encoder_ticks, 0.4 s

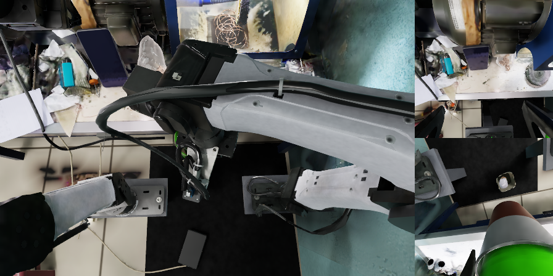R joints 64 86 71 -83 2 -100, 103 -14 529, -2 -12 -99, 27 96 -12, 15. L joints 12 77 99 -85 7 11, 274 249 697, 47 -2 -88, -2 -100 2, 91. Camera -8 1 975, 28 -1 -96, -3 -100 0
2775,3023,2858,1106,2075,910,15,2185,2928,3173,1081,2132,2178,91

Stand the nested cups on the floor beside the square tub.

2814,3105,2631,1373,2090,831,10,2185,2928,3173,1081,2132,2178,92
